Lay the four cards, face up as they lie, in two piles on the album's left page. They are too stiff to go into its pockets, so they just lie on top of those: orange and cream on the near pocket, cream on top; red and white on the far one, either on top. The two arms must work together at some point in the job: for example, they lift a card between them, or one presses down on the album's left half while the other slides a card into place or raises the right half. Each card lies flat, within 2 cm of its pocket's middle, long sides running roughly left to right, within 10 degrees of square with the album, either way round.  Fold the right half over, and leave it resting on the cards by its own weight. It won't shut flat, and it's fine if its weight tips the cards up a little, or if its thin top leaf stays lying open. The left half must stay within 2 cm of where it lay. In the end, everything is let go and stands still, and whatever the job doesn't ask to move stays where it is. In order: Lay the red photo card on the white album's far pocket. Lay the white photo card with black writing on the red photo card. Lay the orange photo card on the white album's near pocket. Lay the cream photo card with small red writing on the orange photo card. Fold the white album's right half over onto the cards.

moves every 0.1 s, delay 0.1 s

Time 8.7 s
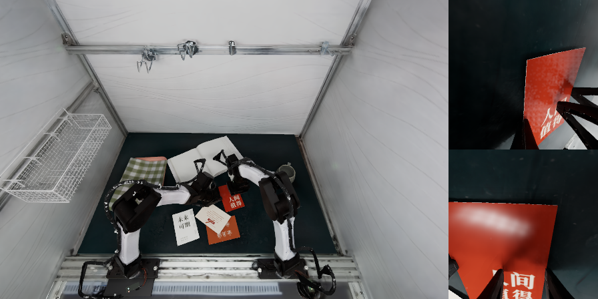C551 R517723356495600496595506530043 L498725350560577519574437524000

R482479496499500507500 L491510494496499504500
R482482496499499507500 L491510494496499504500
R482484496499499507500 L491510494496499504500
R482484496499499507500 L491510494496499504500
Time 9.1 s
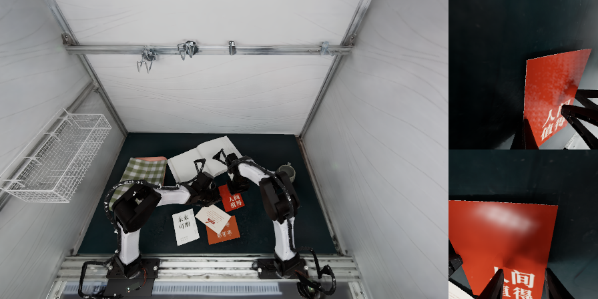C551 R517722356495600496595506530043 L498725350560577519574437524000

R482484496499500507500 L491510494496499504500
R483485496500500507500 L491510494496499504500
R484488497500500507500 L491510494496499504500
R484490497500499507500 L491510494496499504500
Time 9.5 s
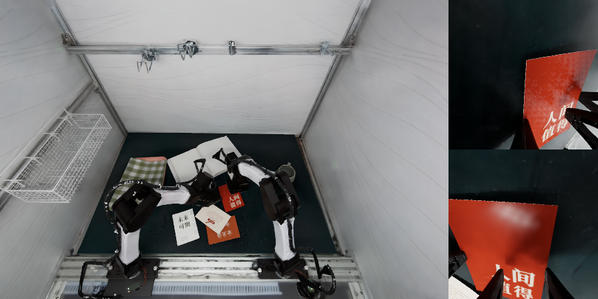C551 R516720356495600496595506529043 L498725350560577519574437524000

R486494497499499506500 L491510494496499504500
R488498497499499506500 L491510494496499504500
R488500497498499506500 L492510494496499504500
R489501497498499506500 L492510494496500504500
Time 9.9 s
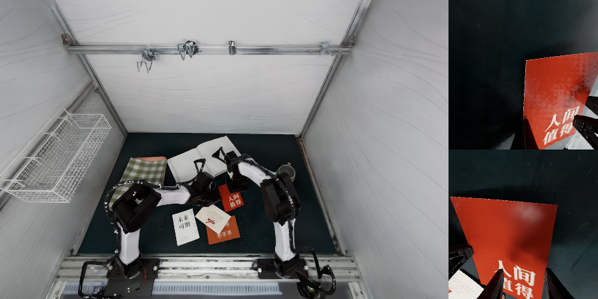C551 R516717355494600496595506529043 L498725350560577519574437524000

R489501497498499505500 L492510494497500504500
R489501497499499505500 L492510494496499504500
R489501497499499505500 L491510494496499504500
R489502497498499505500 L492510494496499504500
R489502497498499505500 L492510494496499504500
R489502497498499505500 L492510494497499504500
R490503497499499505500 L491510494496499504500
R509505507502501497500 L491510494496499504500
R523506512503503493500 L491510494496499504500
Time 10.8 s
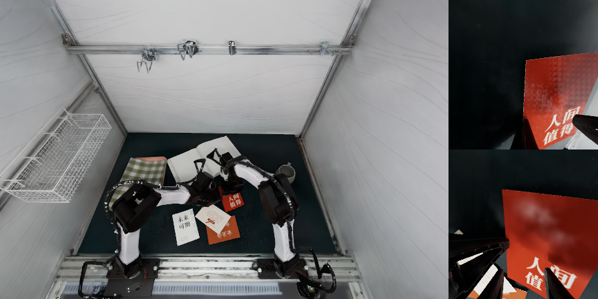C551 R505716351482598491592520533043 L498725350560577519574437524000

R525506511503503491500 L491510494496499504500
R521506508503502491500 L492510494496499504500
R515506504503500492500 L492510494496499504500
R511505502502500493500 L492510494496499504500
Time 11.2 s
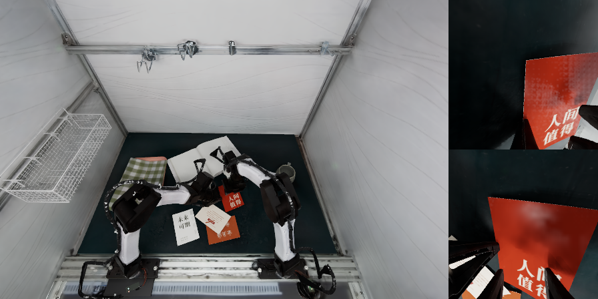C551 R510717354484599494594517530043 L498725350560577519574437524000

R509505500501500495500 L491510494496499504500
R506503500500500496500 L491510494496499504500
R503503499 L492510494496499504500
L492510494496499504500
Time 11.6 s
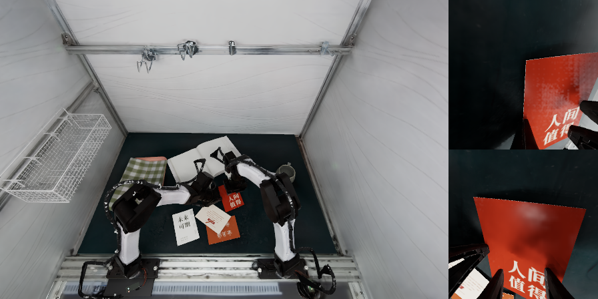C551 R512718355489599495595512530043 L498725350560577519574437524000

L491510494496499504500
L492510494496499504500
L492510494496499504500
L491510494496499504500
L492510494496499504500
L492510494496499504500
L492510494496499504500
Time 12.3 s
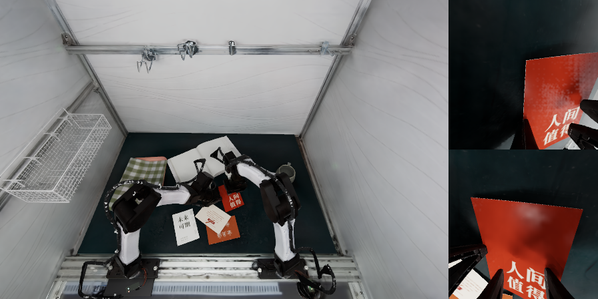C551 R512718355489599495595512530043 L498725350560577519574437524000

R511496504500500501519 L492510494496499504500
R523492509500500501519 L492510494496499504500
R521492508500500501511 L491510494496499504500
R514493505 L491510494496499504500
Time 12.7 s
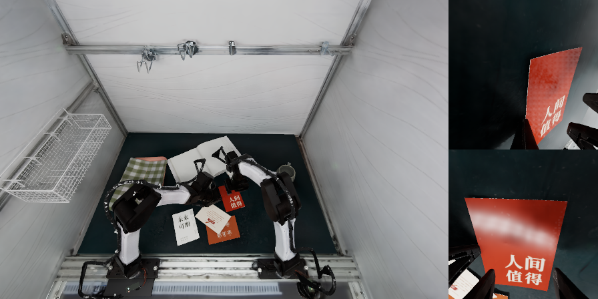C551 R517718357490599495595512529062 L498725350560577519574437524000

R503492500 L492510494497499504500
R498492499 L492510494497500504500
R498492499 L492510494496500504500
R498492499 L492510494497499504500
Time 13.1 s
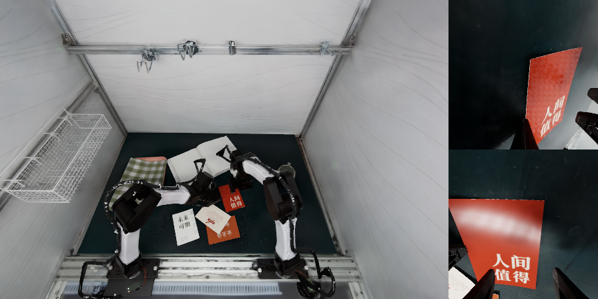C551 R519718357490599494595511529062 L498725350560577519574437524000

R498493499 L492510494497499504500
R497493500 L492510494497500504500
R498493501 L492510494496499504500
R498494501 L492510494497499504500
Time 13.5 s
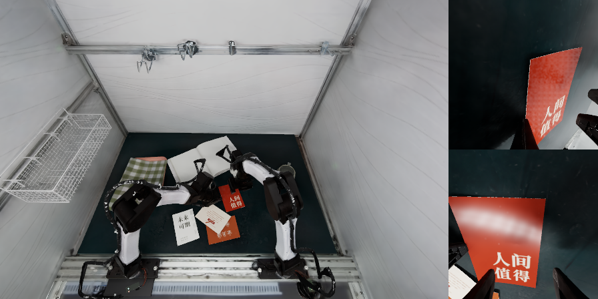C551 R519717357489599494595512529062 L498725350560577519574437524000

R498496501 L492510494497499504500
R499499500 L492510494496499504500
R499500500 L492510494496499504500
L492510494497499504500
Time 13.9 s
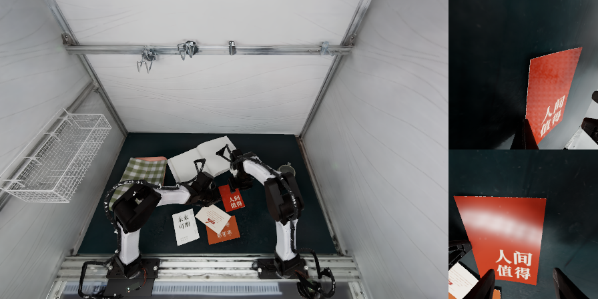C551 R518716357489599495595512530062 L498725350560577519574437524000

L492510494497500504500
R503507501500500501481 L492510494496499504500
R506515502499500503481 L492510494496499504500
R506521501499500503489 L492510494496499504500
R506525499 L492510494497499504500
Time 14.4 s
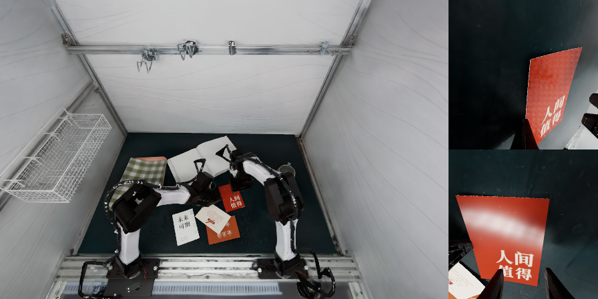C551 R518718356487599495594514531044 L498725350560577519574437524000

R505524500 L492510494497500504500
R504523501 L492510494497499504500
R503522501 L492510494496499504500
R503522498 L492510494496499504500
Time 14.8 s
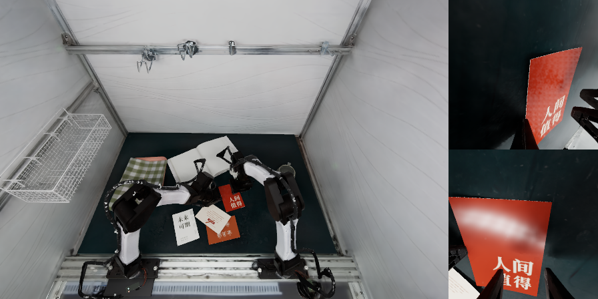C551 R518720357485599496594515532044 L498725350560577519574437524000

R501521496497501498500 L492510494497499504500
R499520493496501498500 L492510494497499504500
R497519493496501498500 L492510494496500504500
R496519491496501498500 L492510494496499504500
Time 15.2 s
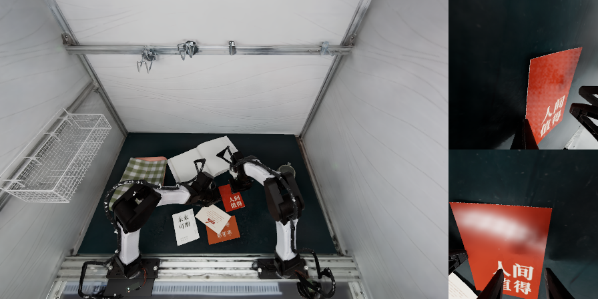C551 R517721358484599498593515532044 L498725350560577519574437524000

R495519491495502498500 L492510494497499504500
R495519491495502497500 L492510494497499504500
R498519492495503497500 L492510494496500504500
R501518494495502497500 L492510494496499504500
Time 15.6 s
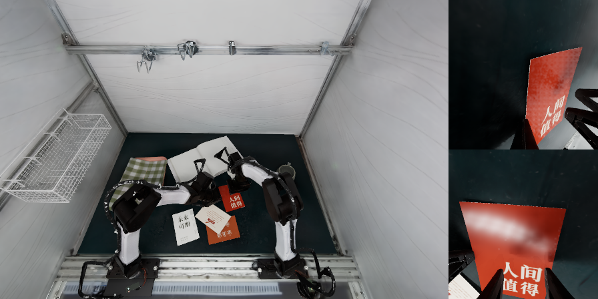C551 R514721356485599497593516533044 L498725350560577519574437524000

R503517495496502498500 L492510494497499504500
R504517496496502498500 L492510494497499504500
R504517496496502498500 L492510494496499504500
R504517496496502498500 L492510494496500504500
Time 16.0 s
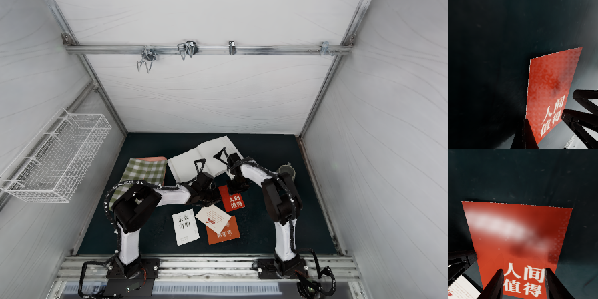C551 R514722356485599497593516532044 L498725350560577519574437524000

R504515496496502498500 L492510494497500504500
R504511496497502498500 L492510494497499504500
R503505498 L492510494496499504500
R502504498 L492510494496499504500
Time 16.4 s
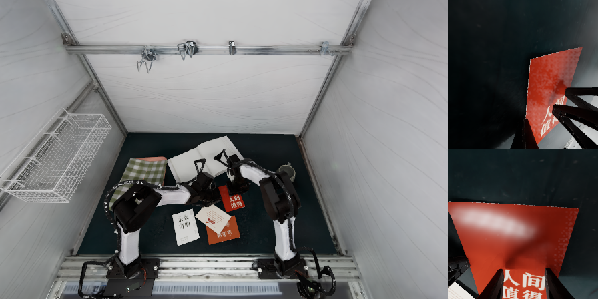C551 R514724355486599495594515531044 L498725350560577519574437524000

R502504498 L492510494497499504500
R502504498 L492510494497499504500
R502504498 L492510494497499504500
R502504498 L492510494497499504500
R502504498 L492510494497499504500
R502504498 L492510494497499504500
R502503498 L492510494496499504500
R501503498 L492510494496499504500
R502503498 L492510494496500504500
R501498497499500498505 L492510494497499504500
R501492496500500497505 L492510494497499504500
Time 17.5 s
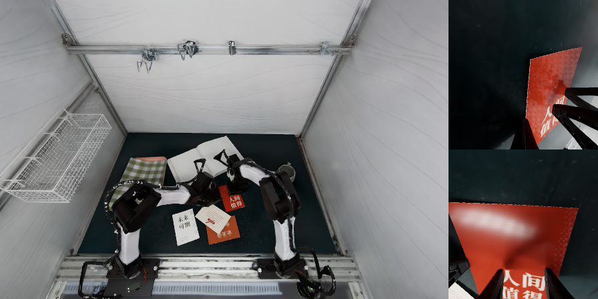C551 R514724355485599495594516530045 L498725350560577519574437524000

R512491490500500496500 L492510494496499504500
R522491486501500496500 L492510494497499504500
R523491485501500496500 L492510494497500504500
R523495482500499496500 L492510494496499504500
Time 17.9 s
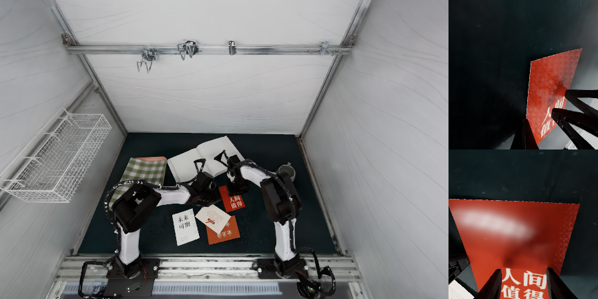C551 R516724352486599495594515530048 L498725350560577519574437524000

R520497486501499497500 L492510494496499504500
R517497488501499497500 L492510494497499504500
R514500490499499497500 L492510494497499504500
R511503493499499497500 L492510494497500504500
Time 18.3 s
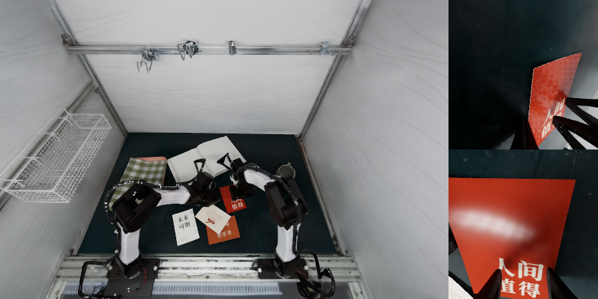C551 R518724350486599497594514530048 L498725350560577519574437524000

R510504493498499496500 L491510494496499504500
R510505493498499496500 L492510494497499504500
R507505492498499496500 L492510494497499504500
R505505491498499496500 L492510494497499504500
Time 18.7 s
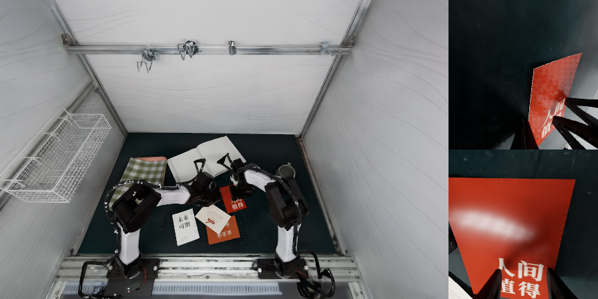C551 R518724350486599498594514530048 L498725350560577519574437524000

R502505490497499497500 L492510494496499504500
R501505490497500497500 L492510494496499504500
R499504490497500498500 L492510494497499504500
R497503489497500498500 L492510494497499504500
R498503489497500498500 L492510494496499504500
R498503489497499499500 L491510494496499504500
R498503489496499500500 L492510494497499504500
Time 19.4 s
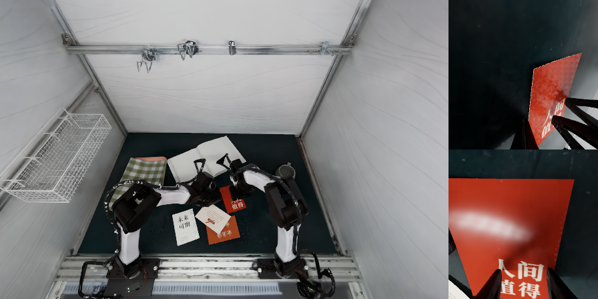C551 R518725350488599499595512530048 L498725350560577519574437524000

R498503489496499500500 L492510494497500504500
R498503489496499500500 L492510494497499504500
R498503489496499500500 L492510494496499504500
R498503489496499500500 L492510494496499504500
R498503489496499500500 L492510494497499504500
R498503489496499500500 L492510494497500504500
R498503489496499500500 L492510494497499504500
R498503489496499500500 L492510494496499504500
R498503489496499500500 L492510494496499504500
R498503489496499500500 L492510494497500504500
R499497495496499500500 L492510494497500504500
R500491500496499500500 L492510494497499504500
R504490499496499499500 L492510494496499504500
R507489497 L492510494496499504500
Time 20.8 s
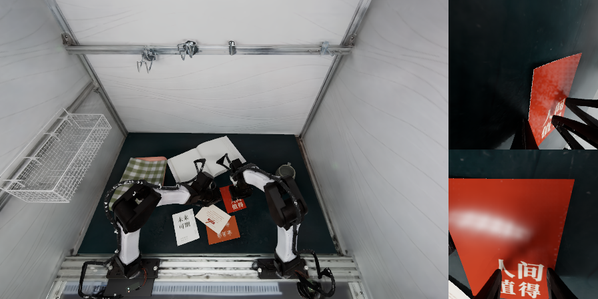C551 R518725350489599497595512530048 L498725350560577519574437524000

R508487495 L492510494497499504500
R511486495 L492510494497499504500
R513485494499499499500 L492510494496499504500
R515485493 L492510494496499504500
